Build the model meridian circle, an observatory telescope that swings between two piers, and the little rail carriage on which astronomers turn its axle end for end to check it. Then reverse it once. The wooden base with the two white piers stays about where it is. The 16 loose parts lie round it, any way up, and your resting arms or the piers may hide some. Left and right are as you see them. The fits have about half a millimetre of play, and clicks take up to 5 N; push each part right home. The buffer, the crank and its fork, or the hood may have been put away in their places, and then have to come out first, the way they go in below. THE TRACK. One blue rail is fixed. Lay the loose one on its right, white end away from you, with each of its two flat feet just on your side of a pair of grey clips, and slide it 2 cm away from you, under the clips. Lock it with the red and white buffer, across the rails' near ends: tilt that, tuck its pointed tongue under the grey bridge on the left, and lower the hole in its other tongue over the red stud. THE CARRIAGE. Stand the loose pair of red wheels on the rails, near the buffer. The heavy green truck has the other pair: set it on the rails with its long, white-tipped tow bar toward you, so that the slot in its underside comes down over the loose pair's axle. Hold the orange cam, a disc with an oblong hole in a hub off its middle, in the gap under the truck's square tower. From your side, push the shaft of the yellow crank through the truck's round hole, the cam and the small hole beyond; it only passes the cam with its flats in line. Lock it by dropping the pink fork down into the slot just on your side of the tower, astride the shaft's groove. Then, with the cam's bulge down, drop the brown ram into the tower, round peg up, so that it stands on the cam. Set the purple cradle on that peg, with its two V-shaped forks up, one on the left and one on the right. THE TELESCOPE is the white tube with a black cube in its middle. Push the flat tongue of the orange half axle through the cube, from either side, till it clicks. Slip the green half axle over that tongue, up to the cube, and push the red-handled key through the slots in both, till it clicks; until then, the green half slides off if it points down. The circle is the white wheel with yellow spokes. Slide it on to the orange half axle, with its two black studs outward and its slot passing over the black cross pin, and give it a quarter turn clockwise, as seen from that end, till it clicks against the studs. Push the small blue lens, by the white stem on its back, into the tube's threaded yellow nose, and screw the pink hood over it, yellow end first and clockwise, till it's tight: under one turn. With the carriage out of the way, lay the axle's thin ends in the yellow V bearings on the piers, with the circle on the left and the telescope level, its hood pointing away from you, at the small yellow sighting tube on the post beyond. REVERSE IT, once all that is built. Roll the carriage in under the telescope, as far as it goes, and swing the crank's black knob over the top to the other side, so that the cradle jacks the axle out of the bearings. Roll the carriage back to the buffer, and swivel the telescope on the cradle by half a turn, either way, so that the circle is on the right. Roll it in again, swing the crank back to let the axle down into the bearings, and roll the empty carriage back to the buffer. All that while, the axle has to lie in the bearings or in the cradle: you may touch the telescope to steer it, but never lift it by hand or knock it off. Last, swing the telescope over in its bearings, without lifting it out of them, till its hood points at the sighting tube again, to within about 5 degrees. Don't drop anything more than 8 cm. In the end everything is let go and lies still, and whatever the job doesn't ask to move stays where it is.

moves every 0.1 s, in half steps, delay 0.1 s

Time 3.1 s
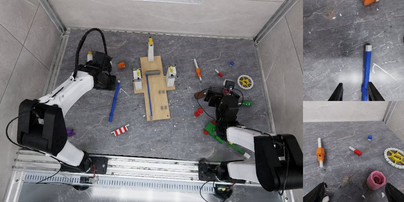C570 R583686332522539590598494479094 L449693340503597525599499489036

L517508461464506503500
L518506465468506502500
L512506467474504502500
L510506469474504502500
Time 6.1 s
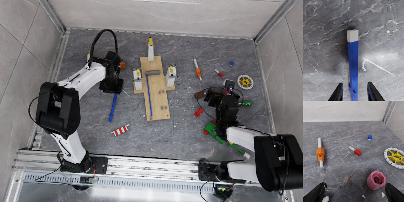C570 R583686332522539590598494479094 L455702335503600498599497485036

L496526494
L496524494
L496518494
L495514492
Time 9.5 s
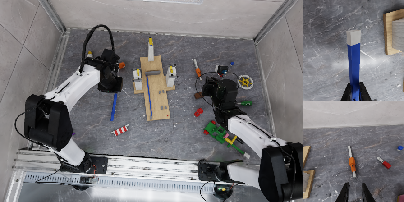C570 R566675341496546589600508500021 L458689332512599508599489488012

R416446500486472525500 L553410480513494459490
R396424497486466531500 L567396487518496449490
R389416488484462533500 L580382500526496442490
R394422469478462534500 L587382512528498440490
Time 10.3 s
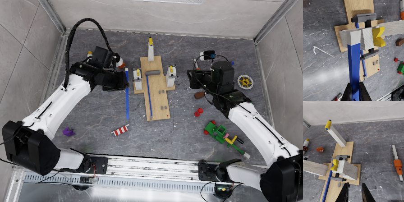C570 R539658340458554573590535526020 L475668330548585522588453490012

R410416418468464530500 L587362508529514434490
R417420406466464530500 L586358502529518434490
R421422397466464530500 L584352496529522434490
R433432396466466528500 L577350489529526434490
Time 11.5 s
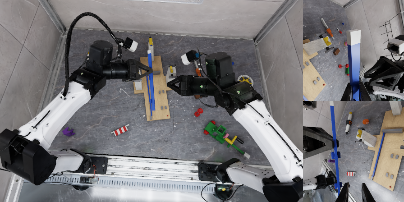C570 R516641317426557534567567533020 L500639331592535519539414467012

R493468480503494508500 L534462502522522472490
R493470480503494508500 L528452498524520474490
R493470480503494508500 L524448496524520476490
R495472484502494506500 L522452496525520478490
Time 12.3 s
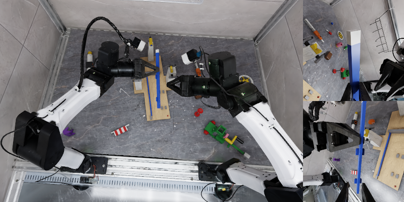C570 R515637314423554533563569536020 L507642333597523511525411461012

L507450491519512487490
L505450492519512487490
L505454492517510489490
L505454492517510489490
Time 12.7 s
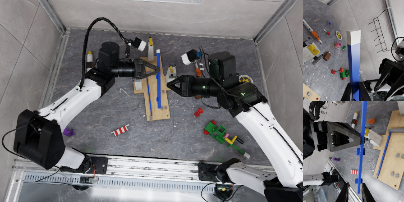C570 R515637314423554532563569536020 L507641333597521510523412459012

L504460494515508491490
L502464496514506493490
L502470498510504495490
L500476500508502497490
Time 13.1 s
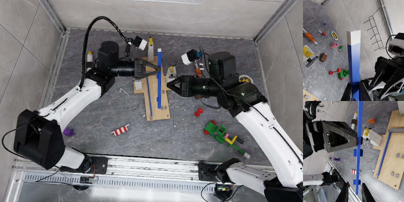C570 R515637314423554532563569536020 L508638332598517507518413455012

L500486500506500498490
L498494500
hold
hold
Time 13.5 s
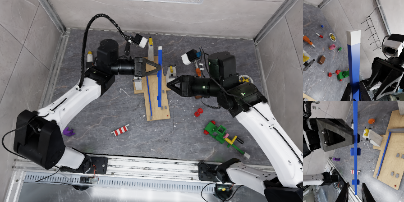C570 R515637314423554532563569536020 L508636332599515506516414452012

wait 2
R488512507
R479518512
R479520514
R479524521
R484522523500506500500
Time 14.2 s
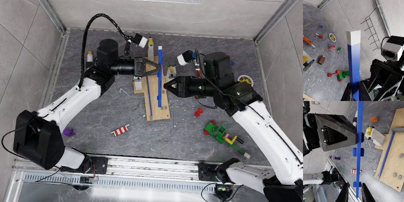C570 R512638314422554530562569538020 L508635332599515506516414452012

R484524523500506500500 L500506500
R485524521500506498500 L500506500
R493522517500508498500 L500506500
R493522517498508498500 L498504502
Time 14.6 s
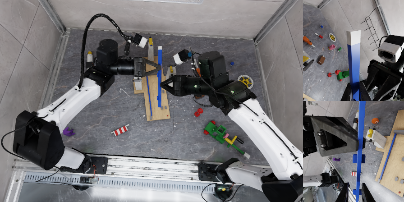C570 R509639316422554531562568539020 L508635332599515506516414452012

R493522515498508500500
R491526515498506498500
R493528515498506498500
R493526515496506498500
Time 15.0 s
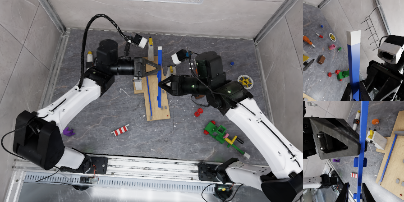C570 R507640316422554531562568539020 L508636332599515506516414452012

R497522512496506498500
R499520512498506498500
R501516510498506500500
R503516510498506500500
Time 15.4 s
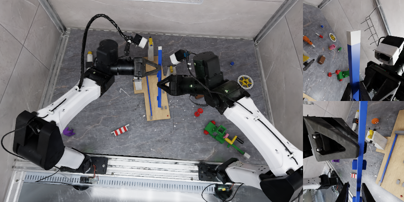C570 R507641317422554531563568538020 L508636332599515506516414452012

R503516508498506500479
R503518508498506498479
R498510502498502502494
R498506502498502500496
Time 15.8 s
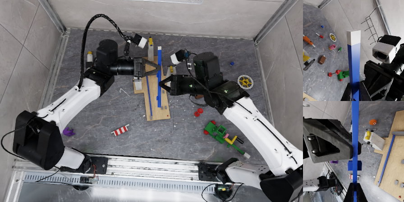C570 R507642318423555533564567537005 L508636332599515506517414452012

R498506500498502500496
R498504500498502500495
R500504500
R500504500
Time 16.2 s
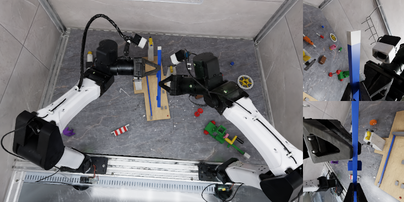C570 R507643318423554533563568537005 L507636332599516507517414452012

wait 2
L504498500
L504498500
L502498500
L502498500
L502496500
L502498500
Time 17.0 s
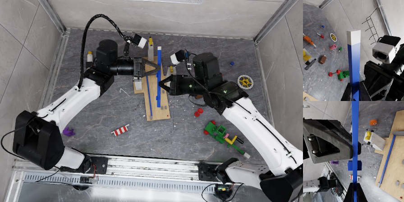C570 R507643318423554533563568537005 L507636332598516507517414452012

L502498500
L502498498
L502498498
L500498500500500500514
L498500500500498500510
L498500498500500500508
L494502500
R502496500 L494502500
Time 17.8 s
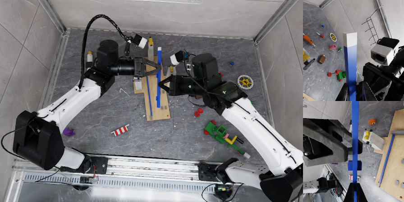C570 R507644318424555534564568536005 L508636332598516507517413454022

L494502500
L494502500
L494502500
L494502500
R498496498 L496502498
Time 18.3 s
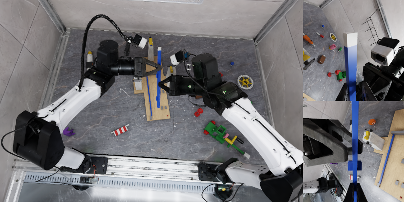C570 R507644318424555534564568536005 L508636332598516507517413454022

R498496498 L498502498
R498496498 L498502496
R498496498 L498502496
R498496498 L498502496
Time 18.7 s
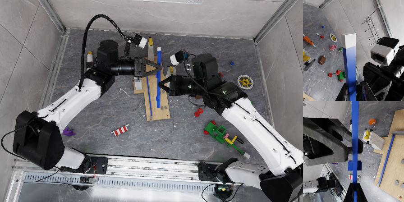C570 R507644318423555533564567536005 L508636332598516507517414452022

R498496498 L498502496
R498496500
R500496500
R500496500
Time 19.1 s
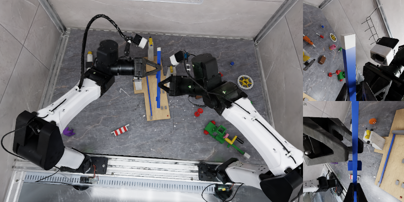C570 R507644318423555533564568536005 L508636332599516507517414452022

R500496500
R500496502
R500494502
R500494502 L480496501500498500500
R500496504 L462494505502496500500
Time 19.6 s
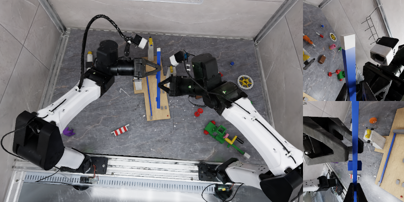C570 R506644317423555532564568536005 L508636331599516507517414453022

R500496504 L440496500500494504500
R500498504 L428502497499492510500
R500496504 L421520488493488521500
R500496504 L419538482488484529500
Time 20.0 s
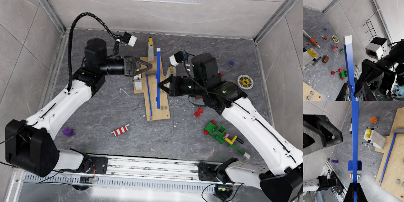C570 R506644317423555532564568536005 L498633332598517512520415451022

R500496504 L435548483486486527500
R501512508496504494496 L433558483482482531500
R499528514491506487496 L427568487483478537500
R501534514489506485495 L435564491482478535500
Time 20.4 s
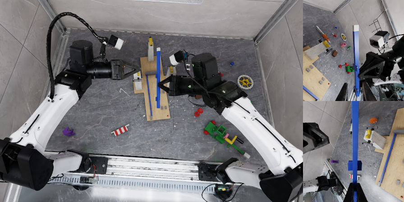C570 R506644318423556532564568536005 L486635329595527518532417454022

R503548514484508477495 L429562487483476537500
R505556510480510471495 L425562485483476537500
R503548508484508473495 L429556489484478535500
R506556504482508469495 L426556481484478535500
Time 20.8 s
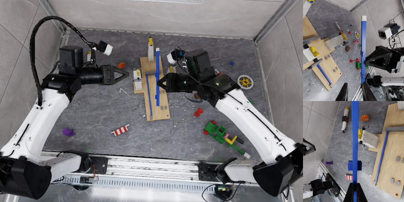C570 R506649322430564531571564529005 L476640327587541527549421462022

R512560501480508467495 L426558471483480537500
R512558501482508469495 L428554469482482535500
R514566499482508467495 L423558465481482537500
R518572495479508463495 L419562462477480540500
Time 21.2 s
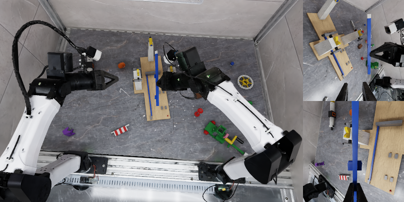C570 R506656324440575527580556522005 L465644324578553534563428470022

R516566495482506465495 L425560465477482538500
R520570493481506463495 L421558463477482540500
R523572488481506461495 L417558462477480540500
R523564488484504465495 L423554465478482536500
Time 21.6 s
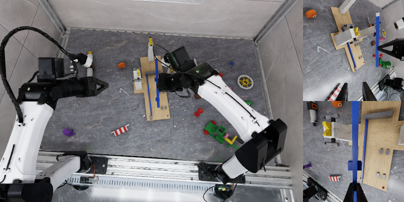C570 R506665325453585522588545516005 L454649319565566537576438480022

R527574486481504461495 L419552464479480538500
R531584484479504455495 L415556462477480540500
R527566482484502465495 L434550471478484532500
R531574478483500461495 L444546472480486527500
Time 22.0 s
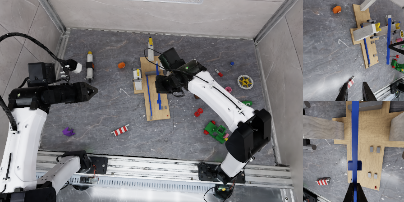C570 R508675326467593516594531512005 L443653316550577540586450490022

R536572475483500459495 L452542475482490523500
R531562478485500463495 L458536479483490519500
R532564476484500465495 L471530484485492513500
R534554474486500467495 L483526487485496509500
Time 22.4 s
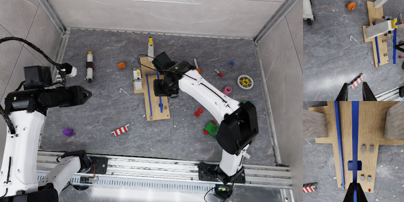C570 R510684325481598511598518510005 L437656313541582540590457495022

R533546478488500469495 L487524489486496507500
R529542478488500473495 L487522491486496507500
R527538478488500477495 L489522491486496505500
R525534478491500481495 L491520493488496505500
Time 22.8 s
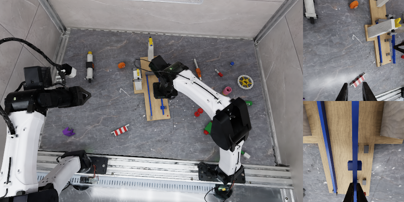C570 R511690324490599507599509511005 L436656313539583539591459497022

R525532478491500481495 L494516494490498503500
R521532479491500483495 L496512498492498501500
R519534479491500485495 L498506500
R519534479491500487495
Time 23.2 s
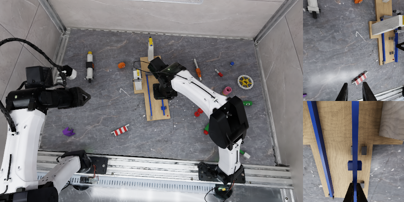C570 R512692324494600506599506511005 L435659312537586536592460499022

R519528479493500488495
R519524479493500488495 L502496502
R520524477493500488495 L502496502
R520524475491500487495 L502496502
